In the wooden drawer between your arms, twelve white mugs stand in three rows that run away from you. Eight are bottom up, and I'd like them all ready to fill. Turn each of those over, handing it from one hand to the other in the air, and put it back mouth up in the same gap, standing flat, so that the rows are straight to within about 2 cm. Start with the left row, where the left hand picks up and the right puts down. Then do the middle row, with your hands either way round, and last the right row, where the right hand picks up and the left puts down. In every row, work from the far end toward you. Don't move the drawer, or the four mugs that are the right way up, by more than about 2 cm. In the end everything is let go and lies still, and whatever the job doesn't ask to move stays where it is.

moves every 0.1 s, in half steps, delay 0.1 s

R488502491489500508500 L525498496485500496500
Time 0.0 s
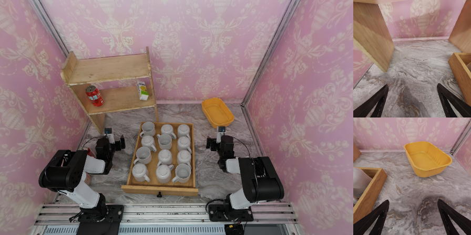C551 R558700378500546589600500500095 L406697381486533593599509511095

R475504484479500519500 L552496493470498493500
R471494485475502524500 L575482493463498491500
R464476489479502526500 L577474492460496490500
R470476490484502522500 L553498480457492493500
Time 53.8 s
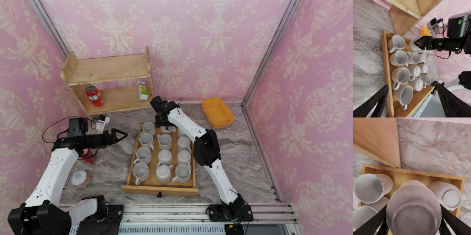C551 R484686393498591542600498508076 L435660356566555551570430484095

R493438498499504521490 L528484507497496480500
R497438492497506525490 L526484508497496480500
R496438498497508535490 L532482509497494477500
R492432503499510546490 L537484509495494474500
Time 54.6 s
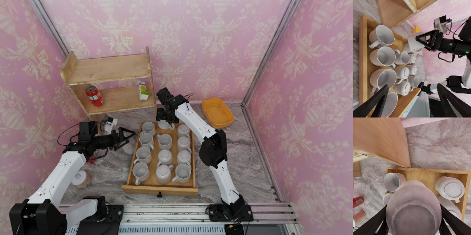C551 R483673391477590537597525501076 L446662356576543548552415493095

R482426499500510570490 L540480517491494469500
R479430499502508572490 L542480519491494469500
R481432495502508572490 L540482520491492469500
R480428493503508573490 L537480522493490468500
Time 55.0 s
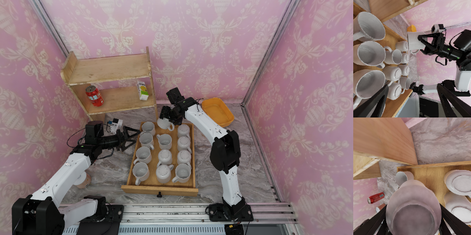C551 R484669388457583534587548492076 L454662357582535546540408500095

R481420495506508574490 L534478522493490468500
R482416496507506575490 L534474522493490468500
R484414495508506574490 L534472522494492469500
R485414494510504576490 L534472522494492469500
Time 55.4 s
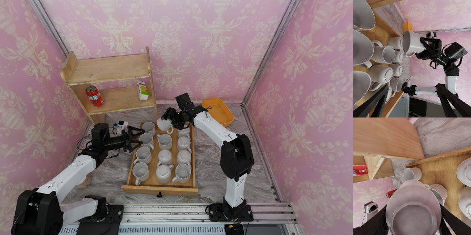C551 R485668384439571534570569483076 L461663357586527544526404507095

R487412490510504576490 L533474523495490471500
R489410488510502576490 L531476524494490472500
R493404488510502576490 L529474525495490474500
R495400486511502577490 L526476528496488475500
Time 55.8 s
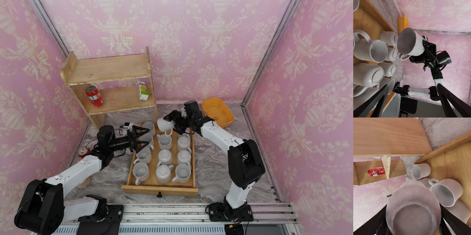C551 R487666381424554536547584474076 L467663358589518542514402514095

R498400481511502574490 L526466531500488477500
R500400477511502574490 L525458536503490480500
R498402484516498558490 L514458535505490484500
R497416490515496544490 L507464532506490488500
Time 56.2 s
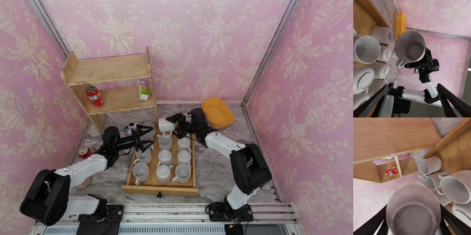C551 R488664377414534539521592467076 L473663360590513542505402519095

R500430493517496532490 L503466528508492491500
R503450490512496526490 L505470524508492494500
R504466489510496520490 L504474522506494495500
R504466489510496517490 L504474522506494495500
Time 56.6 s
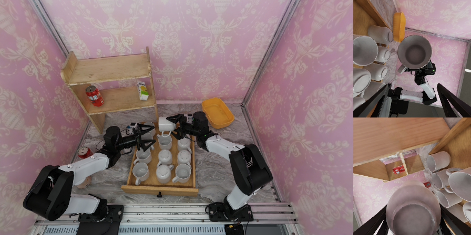C551 R488661376412524540510593465076 L474663361590511542503402520095

R504466492510496517490 L503474523506494495500
R504470492509496516490 L501474522506494495500
R504472492509496516490 L503474520508494497500
R504472495511496514490 L502474519508494497500
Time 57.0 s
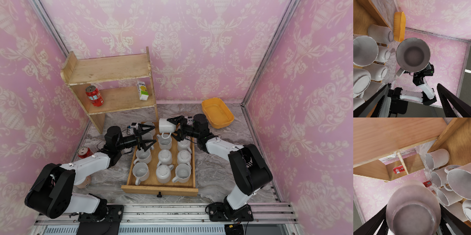C551 R488663375411523540507593463076 L474664362590511542503402521095

R503470498511496512490 L502474519508494497500
R503466500513496510490 L500474520508494497500
R502466499514496509490 L500474520508494497500
R502466499514496509490 L500472520508494497500
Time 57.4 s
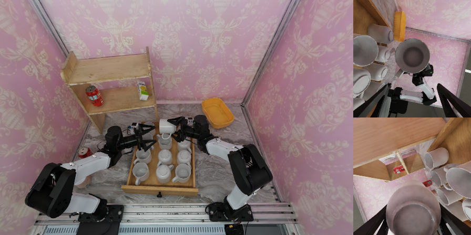C551 R489663375411522540506592462076 L475664362590512541503402521095

R502466499514496509490 L499472518508494497500
R500468500513498508490 L499476516508494497500
R500474500510498507490 L498486511503494498500
R500480500508498504490 L499494506
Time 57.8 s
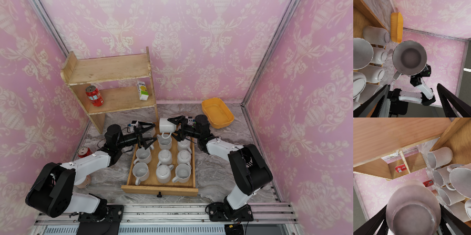C551 R489661375410518539504594465076 L475661363590509543501402518095

R502488499 L500498503
R502494499
hold
hold
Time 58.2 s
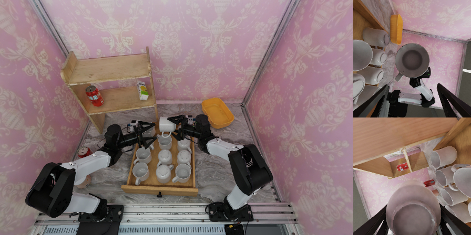C551 R489659375409516539503594467076 L475661364589509544501402518095

hold
hold
hold
hold
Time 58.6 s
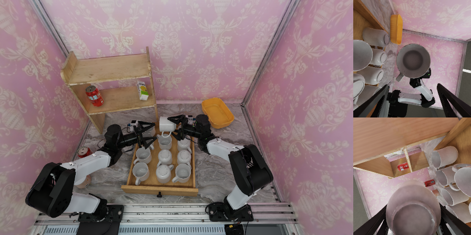C551 R489659374409515539502595468076 L475661364589509544501402518095

R500504500
hold
L510500513
L522500526498498501500
L537508545
L544516557
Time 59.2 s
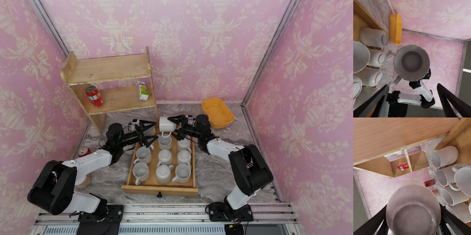C551 R489659374409515539502595468076 L478660367590508544501402518095

L542522559
L535520553497498502500
L526512538
L518508527
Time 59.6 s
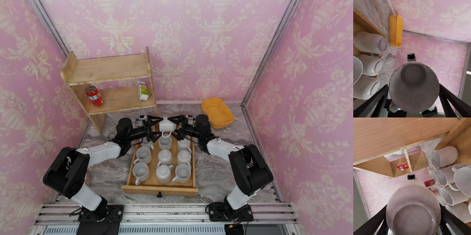C551 R489659374409516539503595468076 L485662376589510544502402519095

L508510514
L503510508
L499508506
L501508504
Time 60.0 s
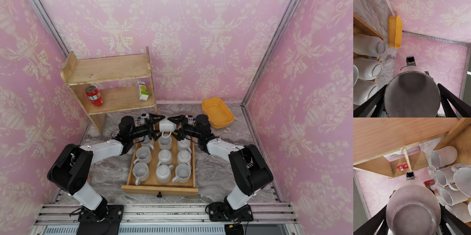C551 R489659374409516539503595468076 L486662377589510544502402519095

L501508504
L501508504
L500508503498500501467
L498506501498500501467
L500502500500500500483
L500502500500500500488
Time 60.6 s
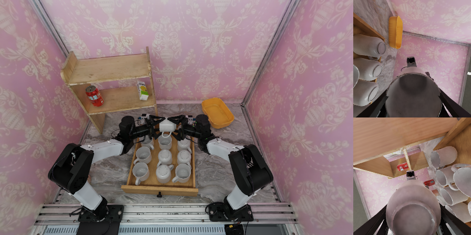C551 R489659374409516539503595468076 L486663377589510544502402519075

L498502501500500500488
L500504500500500500488
R500500500500500500519
R501500502498500501520
R514506495497498500515 L490502493
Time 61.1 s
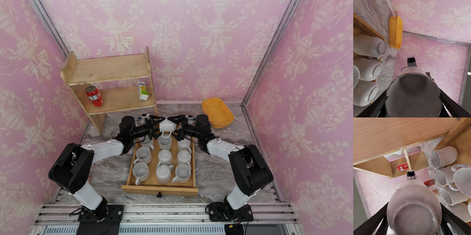C551 R489659374409516539503595468086 L486664377589511544502402520075

R526518491495494496500 L481492485502502499490
R554526492492496496500 L471514479498504507490
R576528498492500493500 L462532476494504515490
R561524501492500493500 L464526479495504514490
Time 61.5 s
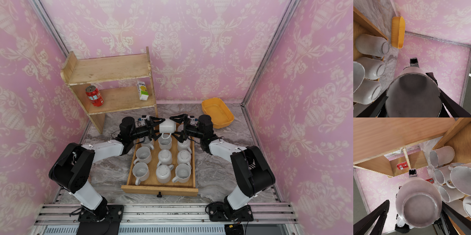C551 R494660373409516538503594467094 L485666377589513544504403522075

R551522494494500489500 L471512485503508520490
R540536480489498486500 L482484489517516525490
R539548475487500480500 L486470491527520532490
R542556476485504474500 L489460496533524537490
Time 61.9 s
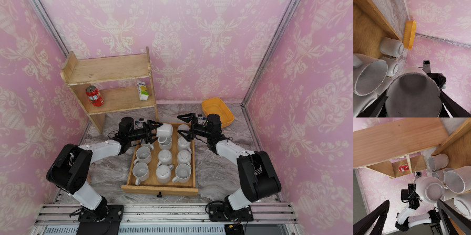C551 R503658374411518542506596471094 L480674377587528541519405525075

R529560468487502470500 L494474492531526541490
R518564461485502466500 L498492487525528546490
R513554465488504464500 L499506488522528549490
R510544470492506463500 L500514493520526553490
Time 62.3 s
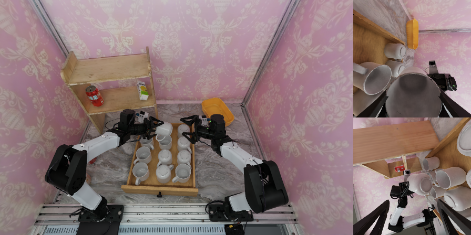C551 R506659370414526543515595473094 L480671378584539537538408510075

R507546470493506460500 L500520497518526554490
R506544468491504459500 L502524496515526554490
R506544468490506457500 L502520496515526554490
R507546467490506457500 L499514498517526552490
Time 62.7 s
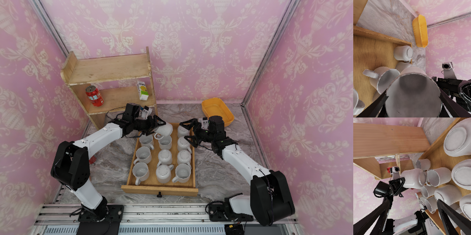C551 R507661365421540546532591475094 L481673381574559532563423495075

R506548465492506456500 L498510504517526552490
R509548466491506454500 L496508505516526551490
R507546467491508454500 L494510509514524552490
R509542468491508454500 L493512510513524553490
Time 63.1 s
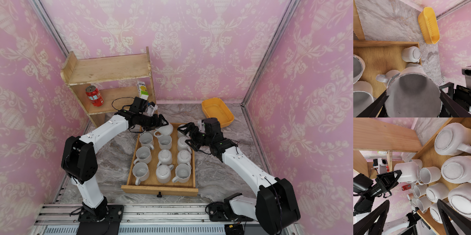C551 R505664360428551547545586476094 L482674384563571531577439482075

R509542468492508453500 L492514513513524553490
R508540471492508453500 L489514516513524553490
R507544472491508452500 L486516518514524555490
R506548475490510450500 L484516522514524555490
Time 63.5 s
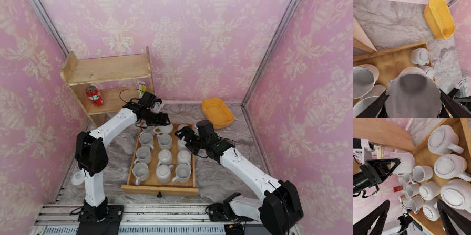C551 R503666355441564549561575477094 L483676390545584531587465466075

R507548477490512450500 L485516524515524554490
R507550480487512450500 L485516524514522552490
R515548486487512460500 L483510510509516538490
R517544490488512464500 L489508508507512530490
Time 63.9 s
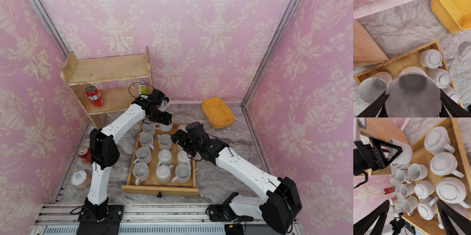C551 R500668351451571550572566477094 L484678395531589534589486456075

R517542490489512466500 L494506505507510522490
R508538487490510467500 L502502509509508518490
R509536488490508470500 L505500506508508514490
R508534491491508474500 L501502502504504509490
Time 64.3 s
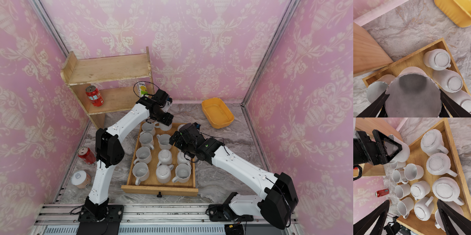C551 R499669350460576552578557476094 L485681398523590537587498450075

R507532492490508477500 L498502501502502506490
R500530490490506480500 L497504502
R499530488491504482500 L497510502501498502490
R503530490491504482500 L500508503
